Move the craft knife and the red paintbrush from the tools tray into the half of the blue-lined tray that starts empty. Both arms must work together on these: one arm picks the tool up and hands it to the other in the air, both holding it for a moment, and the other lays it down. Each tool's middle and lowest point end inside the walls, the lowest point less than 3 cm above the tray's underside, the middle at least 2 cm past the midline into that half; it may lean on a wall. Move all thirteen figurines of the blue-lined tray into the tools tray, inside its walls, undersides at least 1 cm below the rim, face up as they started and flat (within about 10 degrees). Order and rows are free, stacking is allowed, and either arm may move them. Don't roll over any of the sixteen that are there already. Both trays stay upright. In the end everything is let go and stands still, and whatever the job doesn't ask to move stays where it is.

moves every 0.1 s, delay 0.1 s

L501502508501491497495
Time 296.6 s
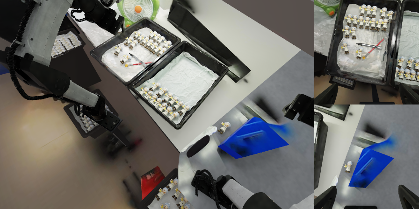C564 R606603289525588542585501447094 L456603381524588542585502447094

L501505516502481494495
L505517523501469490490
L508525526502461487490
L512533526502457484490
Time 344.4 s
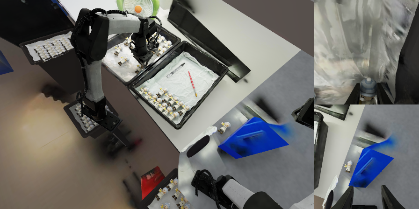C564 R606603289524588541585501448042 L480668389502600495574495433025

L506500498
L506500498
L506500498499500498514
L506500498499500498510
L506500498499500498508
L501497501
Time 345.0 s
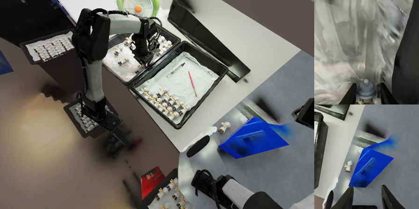C564 R606603289524588541585501448042 L482669388505600492574491433036

L498494503
L497495504
L497495504
L492486498499499503500
L487478492496500505500
L485460490495500506500
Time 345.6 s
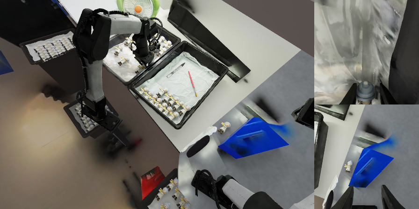C564 R606603289524588541585501448042 L482668387505599491574490433035

L482446487494500507500
L486436488497499505500
L489432489500498504500
L501444476503499503500
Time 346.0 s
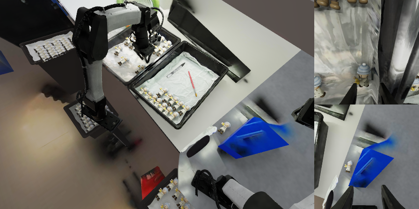C564 R606603289524588541585501448042 L483654388504599490574490433035

L511457465506500503500
L524479447506503503500
L532494441507504502500
L530517441506504502500
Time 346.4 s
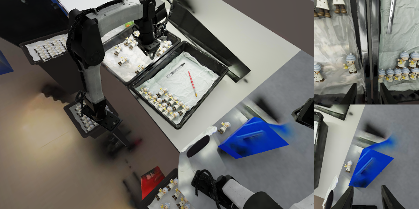C564 R606603289524588541585501448042 L493642374505600496568494427035

L530531448507503500500
L526541456507503499500
L524543462507503498500
L518539472506502498500
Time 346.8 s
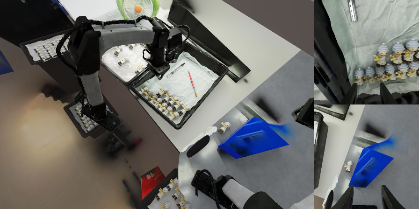C564 R606603289524588541585501448042 L502655354501600496560497420035

L514535480506502498500
L507530492505500499500
L500529499503500501500
L495524503502499503500
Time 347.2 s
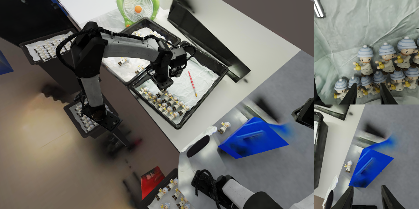C564 R606603289524588541585501448042 L505663347502600498557497418035

L490522503501499505500
L490517502501499505500
L491512503502499504500
L493510503502499504500
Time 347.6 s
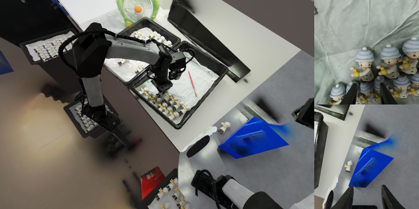C564 R606603289524588541585501448042 L504667347501600498557497418035

L493509504502499504500
L493509503502499504500
L493509503502499504500
L493508503501499503500
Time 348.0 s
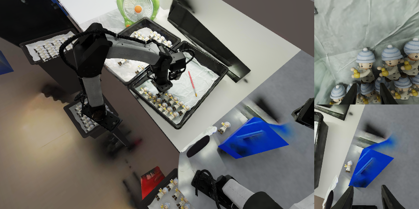C564 R606603289524588541585501448042 L504668347500600498557498418035

L495505502
L498502502
hold
hold
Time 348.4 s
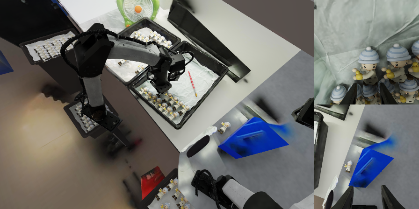C564 R606603289524588541585501448042 L503670347498600499557500418035

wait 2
L501503500
L502506500501500499500
L502508500
L501508500
L500508501
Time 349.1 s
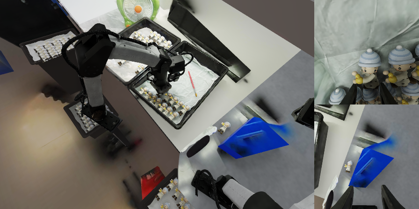C564 R606603289524588541585501448042 L503672347498600500558501418035

L499508500500499500500
L499506500
L501503500
hold
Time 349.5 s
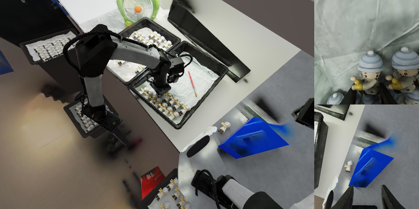C564 R606603289524588541585501448042 L502674347498600500558501419035

hold
hold
hold
L500500500500500500465
L500500500500501500465
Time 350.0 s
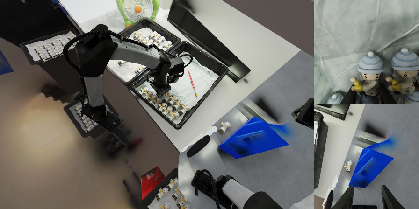C564 R606603289524588541585501448042 L502674347498600500558501419028

L500500500500501500480
L500500500500501500480
L500500500500500500480
L495492499498501503490
L491484497497501506490
L492471498497501507490
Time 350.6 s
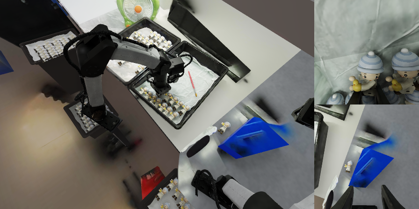C564 R606603289524588541585501448042 L502674347498600500558501419021

L494459498497502507490
L493450503496502506490
L488446507495502506490
L481440519493501504490
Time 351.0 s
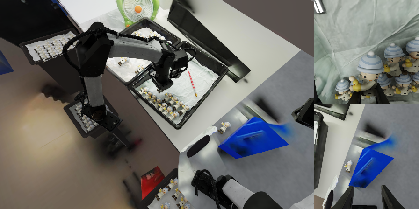C564 R606603289524588541585501448042 L504663349496600499558501419021

L475435528491500503490
L476435538492499499490
L480438541493499495490
L481452547495498492490
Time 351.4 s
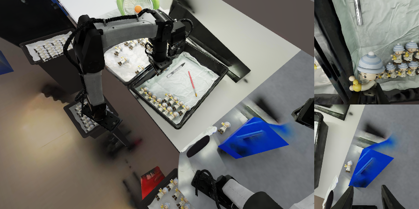C564 R606603289524588541585501448042 L501644363500600498563499422021

L483462553497498489490
L482482558497496489490
L484495561498496490490
L490521549496497494490
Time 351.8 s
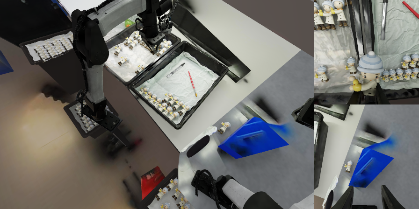C564 R606603289524588541585501448042 L493635388510599500571493430021

L498538540495498497490
L506552524496500497490
L512559514498502496490
L510554503498502496490
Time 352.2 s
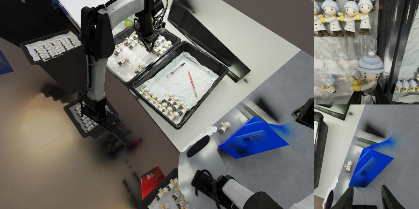C564 R606603289524588541585501448042 L489649397507600495575491435021

L510544501499502495490
L510531500500502495490
L509524498499502495490
L507517496498502496490
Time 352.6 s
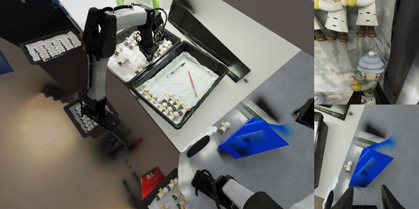C564 R606603289524588541585501448042 L488664396505600492575491435021

L505513494497502497490
L505507494497502497490
L506503495498502497490
L507501496498502496490
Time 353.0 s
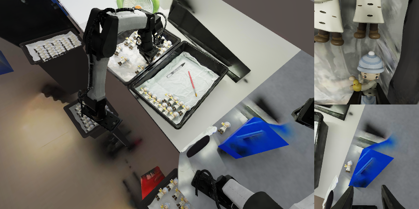C564 R606603289524588541585501448042 L488668395505600492575491435021

L506500496498502496490
L506500496498502497490
L506499496498502497490
L505499496498502497490
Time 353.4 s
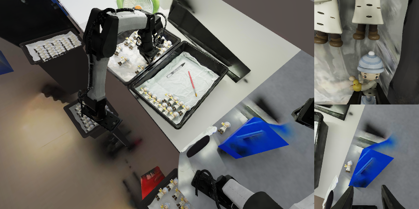C564 R606603289524588541585501448042 L488668395506599491575490435021

L504499497498502498490
L503499498
L502500499
hold
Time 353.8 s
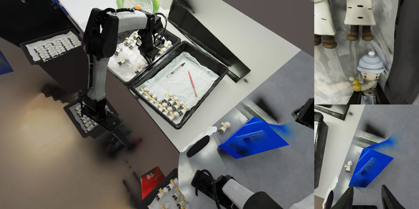C564 R606603289524588541585501448042 L489669395508599490574487434021

hold
L500498501
hold
hold
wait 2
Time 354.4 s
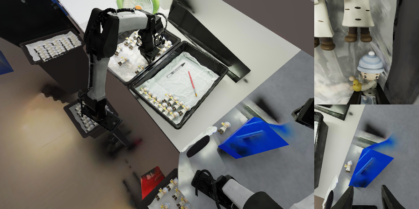C564 R606603289524588541585501448042 L490669395508599489574487434021

L499498499
L499499499
L499499499
hold
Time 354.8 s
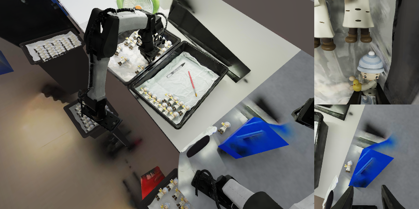C564 R606603289524588541585501448042 L490668395508599489574487434021

hold
hold
hold
L500500500501500500514
L500500500501500500506
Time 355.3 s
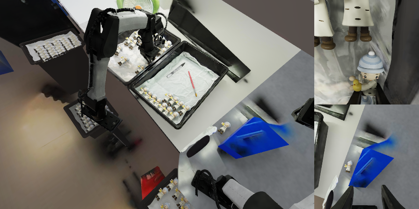C564 R606603289524588541585501448042 L490668395508599489574487434021

L500500500501499500505
hold
hold
hold
